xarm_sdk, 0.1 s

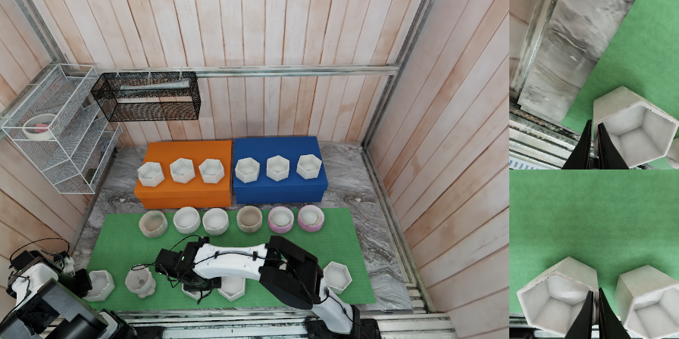R 148 86 33, 17 0 -99, 4 -100 1, 8. L 126 459 32, 14 8 -99, 53 -85 1, 6. Camera -120 -64 885, 64 -1 -77, -3 -100 -1
right.set_servo_cartesian([147.9, 85.6, 33.1, 179.6, -9.8, 2.4])
right.set_gripper_position(79)
left.set_servo_cartesian([126.4, 458.7, 32.1, 179.7, -9.3, 31.8])
left.set_gripper_position(60)

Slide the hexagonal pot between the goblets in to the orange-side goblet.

right.set_servo_cartesian([147.5, 86.4, 35.6, 179.5, -9.8, 2.4])
right.set_gripper_position(72)
left.set_gripper_position(55)
